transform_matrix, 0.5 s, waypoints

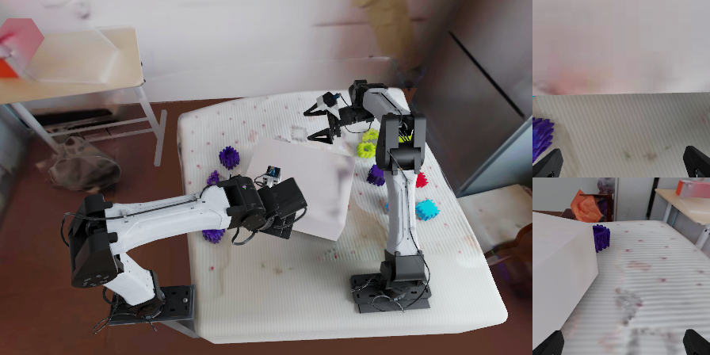R 490 -156 99, 2 95 -31, 100 0 5, 95. L 155 4 150, 38 -14 -92, -35 -94 0, 95. Camera -172 22 865, 53 -3 -85, -7 -100 -1
right matrix: -0.050 0.999 0.015 0.490 0.310 0.001 0.951 -0.156 0.949 0.053 -0.309 0.099; gripper: 0.095
left matrix: 0.858 -0.350 0.376 0.155 -0.321 -0.937 -0.141 0.004 0.402 0.000 -0.916 0.150; gripper: 0.095

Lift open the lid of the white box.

right matrix: -0.001 1.000 -0.004 0.487 0.267 0.004 0.964 -0.152 0.964 0.000 -0.267 0.098
left matrix: 0.852 -0.344 0.395 0.157 -0.318 -0.939 -0.131 0.004 0.416 -0.014 -0.909 0.154
